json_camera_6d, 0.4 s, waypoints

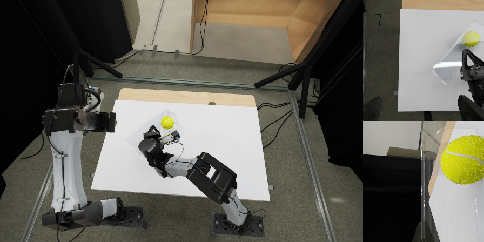R -131 31 954, -15 -71 69, 17 67 73, 3. L -289 5 759, 4 4 100, 100 4 -4, 92. Camera 962, 0 -50 -86
{"right": {"position": [-0.131, 0.031, 0.954], "rotation": [0.974, -0.225, -0.022, 0.170, 0.665, 0.727], "gripper": 0.003}, "left": {"position": [-0.289, 0.005, 0.759], "rotation": [0.045, -0.998, 0.039, 0.998, 0.044, -0.038], "gripper": 0.092}}

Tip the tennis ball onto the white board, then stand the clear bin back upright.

{"right": {"position": [-0.137, 0.032, 0.943], "rotation": [0.991, -0.133, 0.009, 0.071, 0.586, 0.807], "gripper": 0.000}, "left": {"position": [-0.289, 0.005, 0.758], "rotation": [0.045, -0.998, 0.039, 0.998, 0.044, -0.038], "gripper": 0.092}}
